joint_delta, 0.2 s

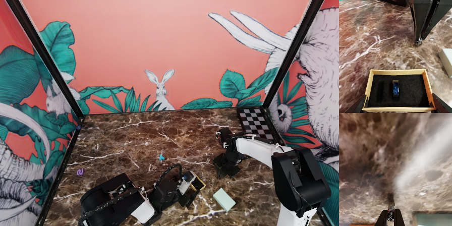R joints 15 109 71 -55 -10 71, 304 -193 27, -11 15 -98, -83 -56 0, 8. L joints -52 117 35 58 3 2, 270 -61 24, 51 -75 -41, -83 -56 0, 75. Camera -43 24 804, 70 0 -72, -4 -100 -3

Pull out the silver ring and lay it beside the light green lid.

R494501503501505490495 L500500500500500500499
